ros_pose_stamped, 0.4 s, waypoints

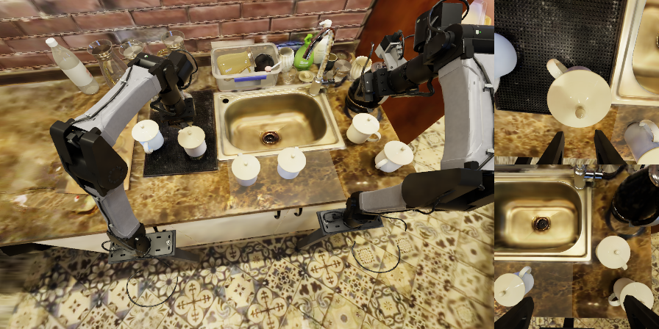R 283 -392 313, 46 1 -89, 1 -100 -1, 92. L 352 171 178, 11 -1 -99, 8 -100 2, 31. Camera -119 16 761, 45 -5 -89, -13 -99 -1
right_pose: {position: {x: 0.2830, y: -0.3919, z: 0.3134}, orientation: {x: -0.971, y: -0.006, z: -0.237, w: 0.006}}
right_gripper: {position: 0.0920}
left_pose: {position: {x: 0.3518, y: 0.1712, z: 0.1784}, orientation: {x: 0.998, y: 0.041, z: 0.055, w: 0.009}}
left_gripper: {position: 0.0308}

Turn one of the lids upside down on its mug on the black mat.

right_pose: {position: {x: 0.2962, y: -0.3516, z: 0.3145}, orientation: {x: -0.954, y: 0.035, z: -0.291, w: 0.070}}
left_pose: {position: {x: 0.3572, y: 0.1671, z: 0.1553}, orientation: {x: 0.997, y: 0.042, z: 0.065, w: 0.012}}
left_gripper: {position: 0.0299}
